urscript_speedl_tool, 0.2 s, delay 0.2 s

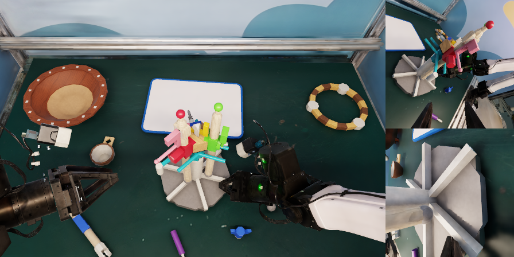R 86 671 266, -68 66 32, 73 66 17, 0. L -148 471 202, 86 25 45, 47 -72 -51, 42. Camera 703, 1 84 54, 100 -1 0

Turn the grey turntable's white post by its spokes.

speedl(in_tool([0.091, 0.021, 0.023, 0.17, -0.32, -0.30]), a=5) # right
rq_move(255) # right
speedl(in_tool([0.000, 0.000, 0.000, 0.00, 0.00, 0.00]), a=5) # left
rq_move(143) # left
